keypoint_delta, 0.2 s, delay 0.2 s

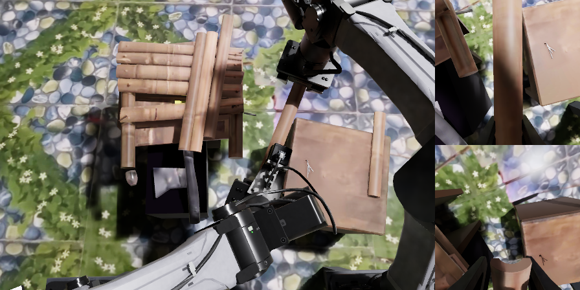R 179 587 308, 5 100 8, 92 -2 -38, 46. L 86 595 79, 18 87 46, 92 1 -39, 26. Camera 943, 1 96 28, 100 -1 0

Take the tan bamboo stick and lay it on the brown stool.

R501501500543498481458500517 L500500500474501511522501491
